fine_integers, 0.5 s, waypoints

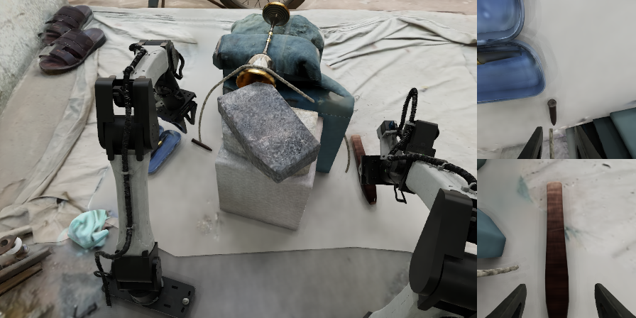R 421 -212 76, 54 15 -83, 27 -96 0, 68. L 431 305 62, 1 -25 -97, 96 -28 8, 32. Camera -116 -17 782, 54 17 -82, 29 -96 -1
42143,-21217,7612,-29035,-4012,-8990,6770,43070,30492,6201,23484,17501,-2124,3181

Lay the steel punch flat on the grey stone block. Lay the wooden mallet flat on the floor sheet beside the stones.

42381,-20741,7485,-28846,-4316,-9042,6731,42895,29956,6154,23333,17547,-2603,3022
